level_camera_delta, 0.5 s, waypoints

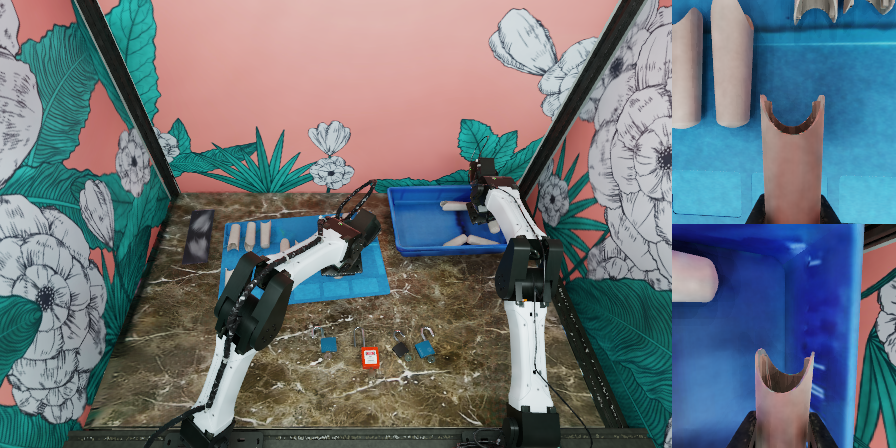R 465 825 711, 47 81 34, 87 -50 -1, 28. L 11 827 529, -10 93 35, 99 6 12, 26. Camera 891, 1 77 64, 100 -1 0

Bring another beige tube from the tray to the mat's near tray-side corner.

R457430492511496507479 L463464505511500499482
